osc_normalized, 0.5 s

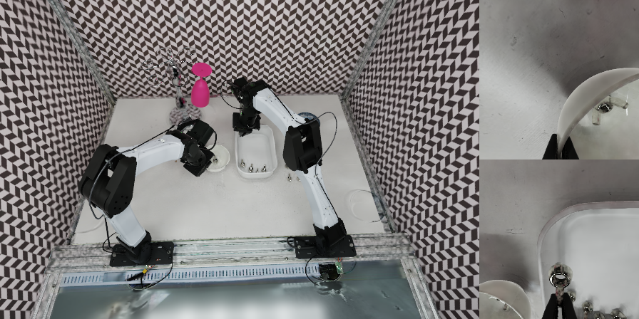R 431 -43 99, 6 19 -98, 0 -98 -19, 6. L 298 102 68, 20 -19 -96, 73 -63 27, 6. Camera -184 -2 891, 53 -3 -85, -4 -100 1

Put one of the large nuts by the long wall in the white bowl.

[-0.225, 0.247, 0.096, 0.163, 0.078, 0.088, 1.00, 0.000, 0.000, 0.000, 0.000, 0.000, 0.000, 1.00]
